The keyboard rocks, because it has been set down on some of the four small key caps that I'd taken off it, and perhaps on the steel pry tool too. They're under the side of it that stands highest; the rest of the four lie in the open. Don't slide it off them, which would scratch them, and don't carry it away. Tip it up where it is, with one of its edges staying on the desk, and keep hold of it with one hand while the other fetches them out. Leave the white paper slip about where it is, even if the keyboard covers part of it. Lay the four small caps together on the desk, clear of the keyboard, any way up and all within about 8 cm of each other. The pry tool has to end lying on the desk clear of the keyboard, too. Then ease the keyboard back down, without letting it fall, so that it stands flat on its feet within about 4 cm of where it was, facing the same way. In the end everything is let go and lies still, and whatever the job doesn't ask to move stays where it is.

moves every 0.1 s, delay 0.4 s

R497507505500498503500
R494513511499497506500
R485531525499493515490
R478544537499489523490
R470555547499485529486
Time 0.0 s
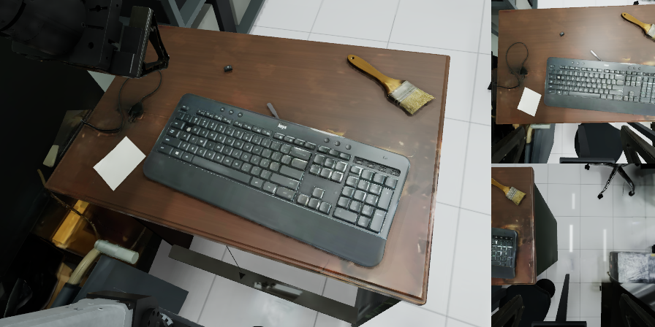C559 R582564275516589543595498468093 L452564323514588544594502466093

R465556553501484532491
R462554556503483533487
R461552556504483534491
R460551556504483534487
R459551554504483535491
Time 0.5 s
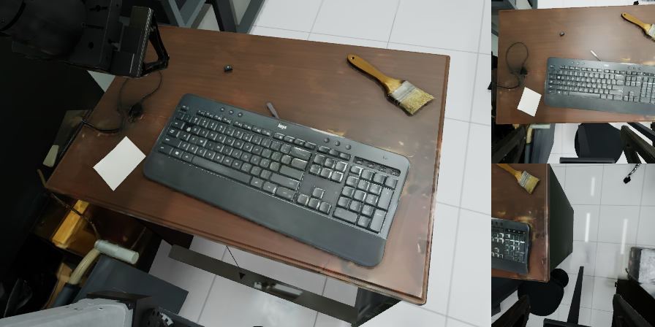C559 R578580284493592537595518475078 L452564323514588544594502466093

R458550552504483535486
R459545553505483536491
R460538547506484534492
R458535538506486533500
R457526520504488529500
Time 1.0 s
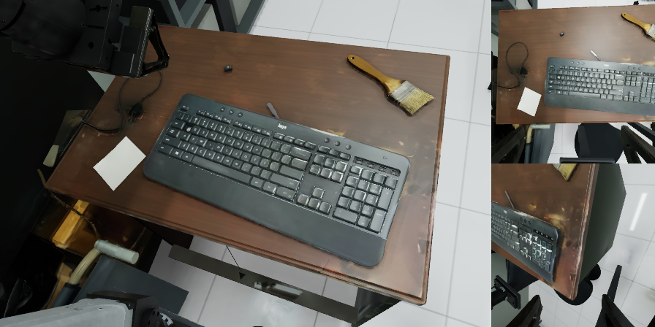C559 R566606303449582527583555489057 L452564323514588544594502466093

R459519510502490526500
R468507504501493520500
R476500502501496516500
R484494500500498512500
R488492499499499509500
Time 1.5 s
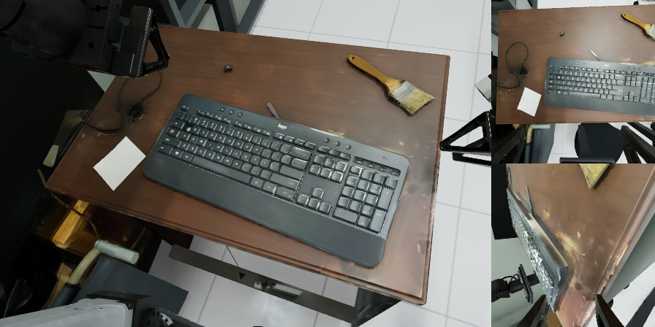C559 R554628319421558517560580503047 L452564323514588544594502466093

R490492499499499508500
R490494498498500507500
R491495498497500507500
R491495497497500506500
R492496497497500505500
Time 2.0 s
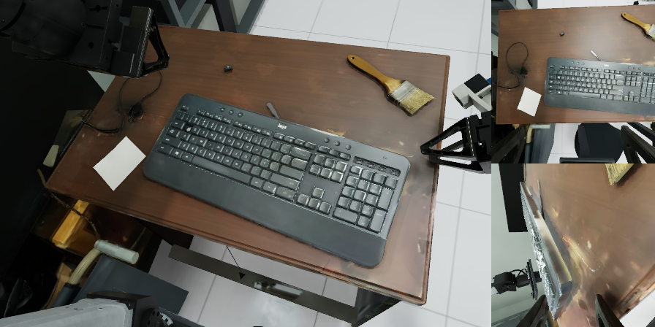C559 R550631320414549514550586509047 L452564323514588544594502466093

R494497498498500504500
R497498499
hold
hold
hold
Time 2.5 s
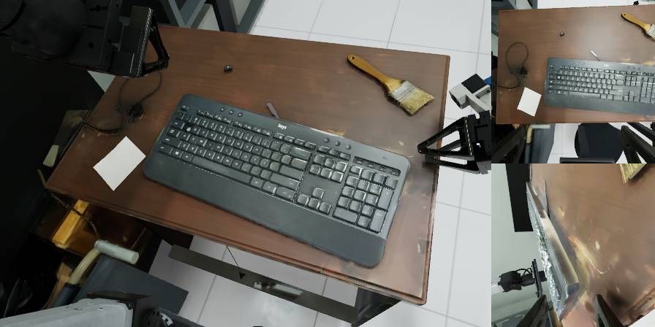C559 R548630320412545513546588508047 L452564323514588544594502466093

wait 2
R499502502501499499500
R497503503503498500500
R494506502
R490510499
R487510498
R485510496
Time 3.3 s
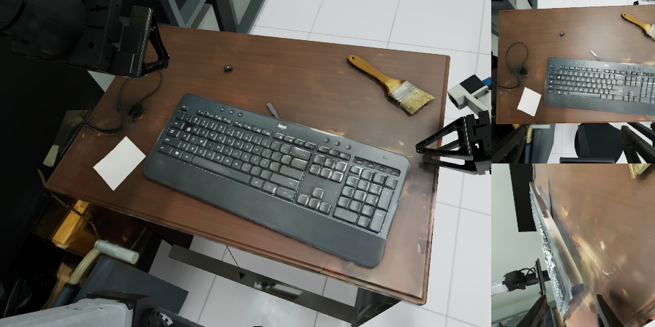C559 R547630320411543513545589507047 L452564323514588544594502466093

R484506497
R485500498
R488498500502501497500
R489498500503500496500
R491498501503500496500
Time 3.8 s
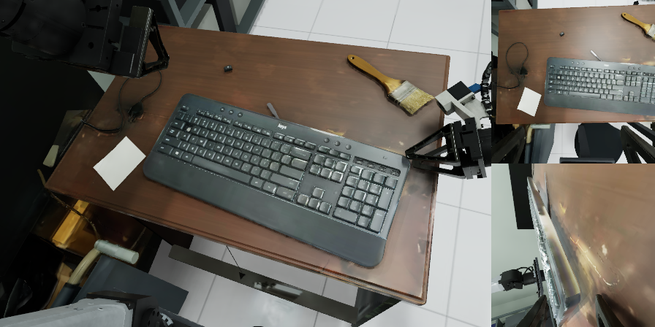C559 R543633319410542511543590508047 L452564323514588544594502466093

R492498500503500496500
R494498500503500496500
R494498499502499495500
R493498499502499495500
R495498499502499495500
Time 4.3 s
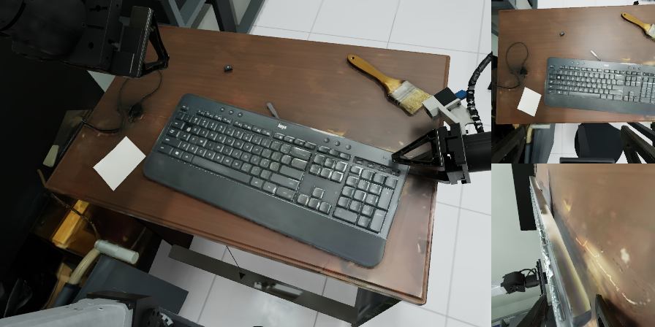C559 R538633318409540512541591507047 L452564323514588544594502466093

R498498499502500495500
R499498499502500496500
R500498499502499496500
R500498499502499496500
R500498499502499496500
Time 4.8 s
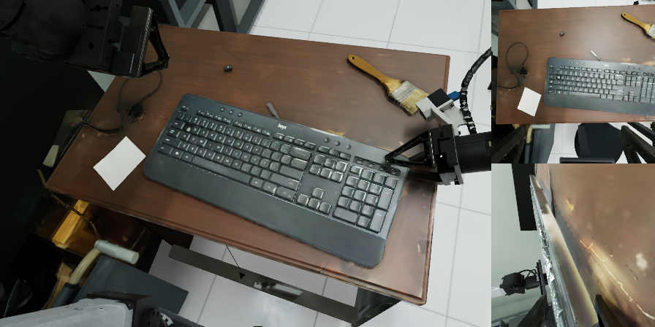C559 R535633317409540512541591507047 L452564323514588544594502466093

R500498499502499496500
R500498500501499497500
R500498500
R500498500
R500498500
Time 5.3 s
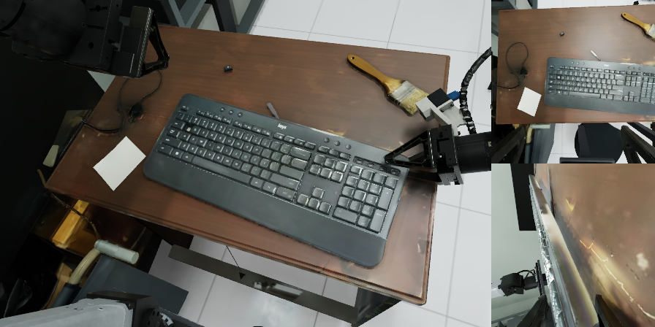C559 R535633317410541512543590508047 L452564323514588544594502466093

R500498500
R500498500
R500498500
R500498500
R500498500
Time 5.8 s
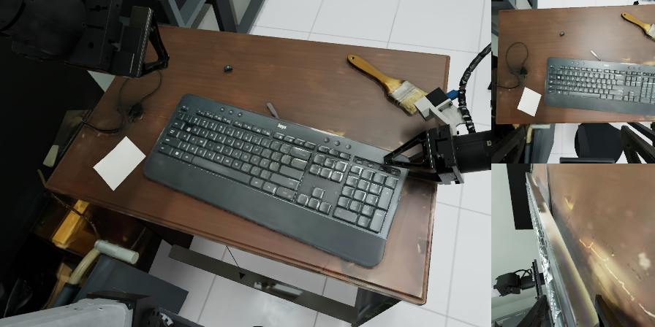C559 R535633317411544512545589509047 L452564323514588544594502466093

R500498500
R500498500
R500498500
R500498500
hold
R500498500
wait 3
R502498500507500499467
R504497499514500498467
R503493500520499498482
R504494504524498495484
R503490507529496494484
R503486506532495494485
R503479504534493496490
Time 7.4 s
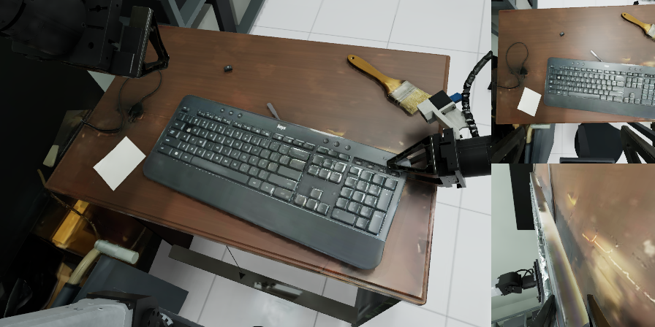C559 R535632315410542514543590510031 L452564323514588544594502466093

R502475502535491497490
R501474499531490500490
R500474494526490503488
R498473490522490503489
R497471489521490502490
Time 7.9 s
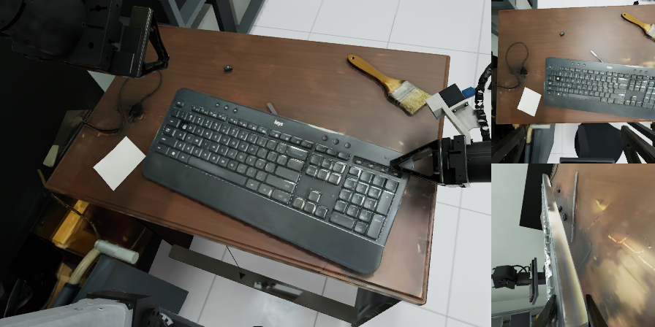C559 R535625313409537521542585532028 L452564323514588544594502466093

R495469485523493500490
R493466483525496497491
R491465480527499495490
R491467483529500493490
R491473485529500493490
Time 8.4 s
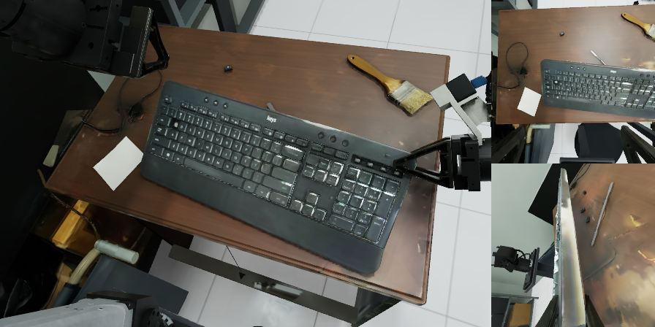C559 R533617309406531517535575557024 L452564323514588544594502466093

R490477487528500493490
R491482491525499495490
R492485495521499496490
R494489499517499497490
R496491501514499499490
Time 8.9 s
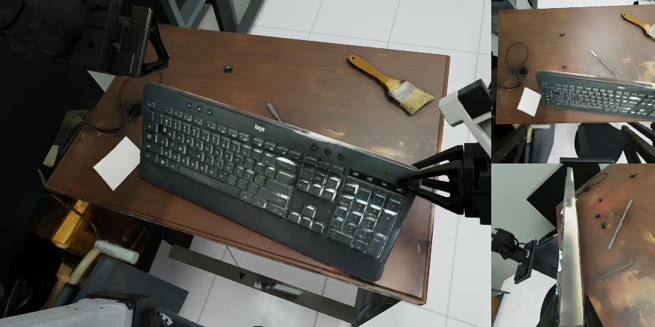C559 R530607297409535524540552576023 L452564323514588544594502466093

R496492502513499499490
R497493502513499499490
R496493502513499499490
R497494503513499499490
R498495504512499499490
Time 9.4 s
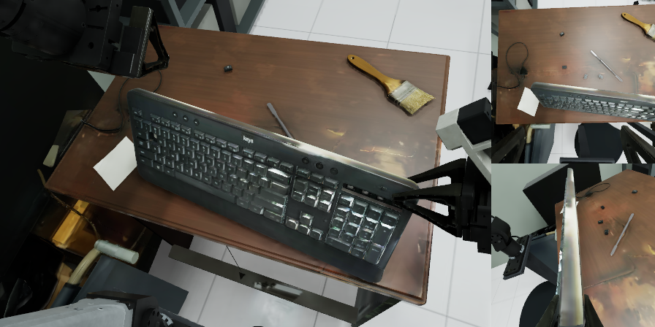C559 R527603292412537530543536583023 L452564323514588544594502466093

R498495505511499499490
R499496506510499500490
R500497508509499500490
R500497509508499500490
R500497510508498500490
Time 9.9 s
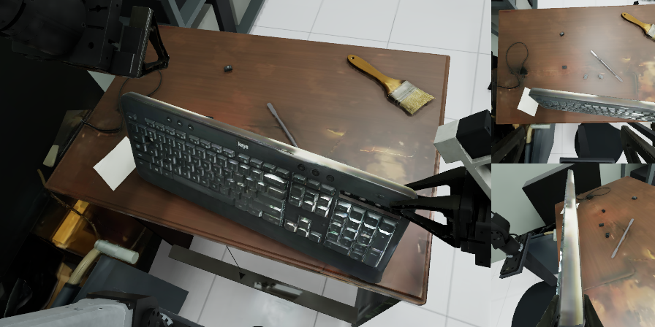C559 R526602289413537532544529585023 L452564323514588544594502466093

R500497510508498500490
R501497510508499500490
R501497510508499500490
R500497509508499500490
R501497509508499500490
R501497509508499500490
R501498508507499500490
R501498507507499499490
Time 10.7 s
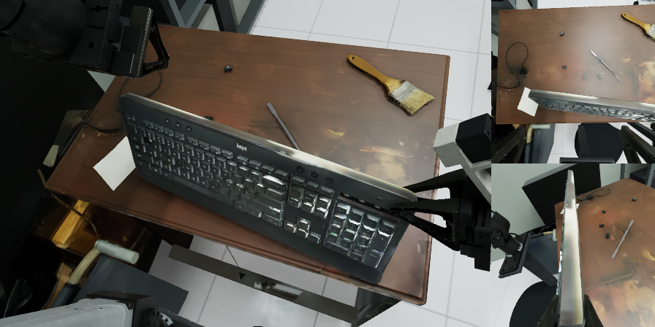C559 R526601289413537533544528585023 L452564323514588544594502466093

R501498505506499499490
R501499504505499498490
R502499503504499498490
R502500502503500498490
R502500502503500498490
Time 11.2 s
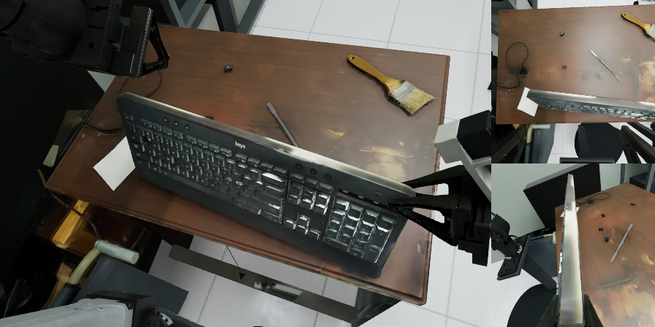C559 R525601290412534533543526586023 L452564323514588544594502466093

R502500502503500498490 L504507504498501501494
R502500502503500498490 L508514509496503502494
R502500502503500498490 L518532521492506504480
R502500502502500498490 L528546530488509507483
R502500502502500498490 L534556538486510508474
R502500502502500498490 L536559541486511509483
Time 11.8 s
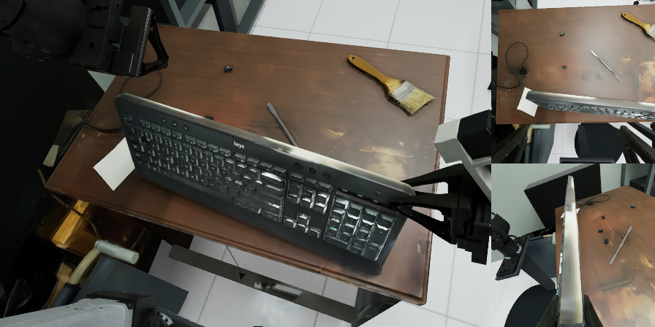C559 R525601290412533533542525587023 L452564323515589544594501466090

R501500502 L532561538487511510472
R501500502 L529560535487512510480
R501500502 L521563525490511509487
R502500502 L513567515492510507500
R502500502 L503567500494509506500
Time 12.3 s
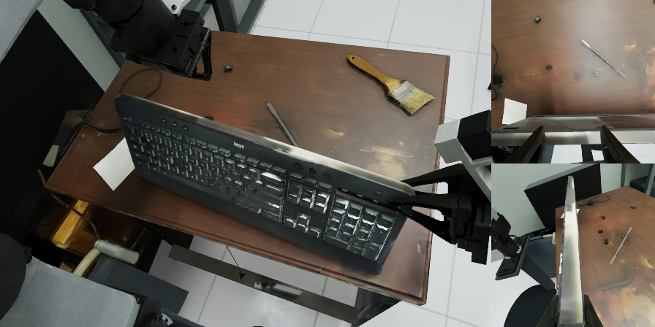C559 R525601290412533533542525587023 L464586335511597521589500454051

R501500502 L497567491495508505500
L496558491496507504500
L497548494498506503500
R502501502 L499533499500505502500
R502501502 L499523500500504502500
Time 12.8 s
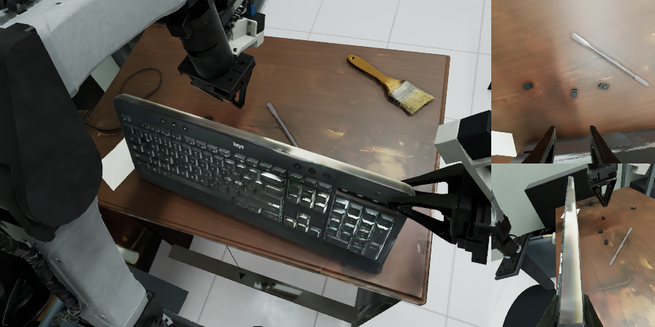C559 R525601290412533533542524588023 L471614341504600504583499444034

R501501502 L500512500500503502500
L500507499499503502500
L499505496498503502500
R502501502 L499505494497502502500
R501501501 L499505494497502502500
